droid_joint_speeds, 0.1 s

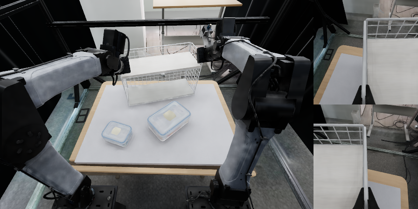R joints -5 113 99 -24 -14 -11, 566 -235 230, 79 18 -59, 23 -97 0, 5. L joints -17 96 81 -25 -23 -19, 474 152 233, 78 18 -60, 21 -98 -1, 5. Camera -55 -34 585, 65 2 -76, 1 -100 -2

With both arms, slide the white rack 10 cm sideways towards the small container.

[0.29, -0.17, -0.24, 0.09, 0.34, 0.26, 1.00, 0.39, -0.09, -0.12, 0.15, 0.43, 0.36, 1.00]
